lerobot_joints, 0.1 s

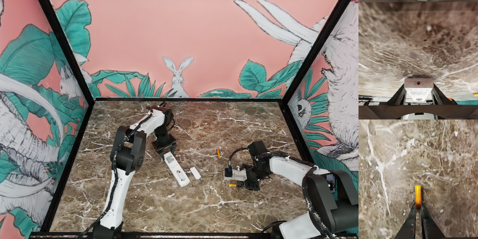R joints 12 88 43 -41 -20 -75, 226 -201 20, -1 35 -94, 100 -6 -3, 10. L joints -24 139 115 -80 17 -50, 366 116 17, -33 -19 -93, 53 -85 -2, 48. Camera -109 61 881, 63 0 -78, 1 -100 0
{"right_j1.pos": 11.8, "right_j2.pos": 87.8, "right_j3.pos": 42.8, "right_j4.pos": -40.7, "right_j5.pos": -20.1, "right_j6.pos": -74.6, "right_grip.pos": 11, "left_j1.pos": -24.3, "left_j2.pos": 139.2, "left_j3.pos": 114.5, "left_j4.pos": -79.8, "left_j5.pos": 16.6, "left_j6.pos": -50.5, "left_grip.pos": 52}

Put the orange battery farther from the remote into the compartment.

{"right_j1.pos": 19.6, "right_j2.pos": 84.1, "right_j3.pos": 49.1, "right_j4.pos": -47.1, "right_j5.pos": -15.4, "right_j6.pos": -61.5, "right_grip.pos": 0, "left_j1.pos": -24.6, "left_j2.pos": 139.3, "left_j3.pos": 113.3, "left_j4.pos": -77.8, "left_j5.pos": 15.0, "left_j6.pos": -50.5, "left_grip.pos": 33}
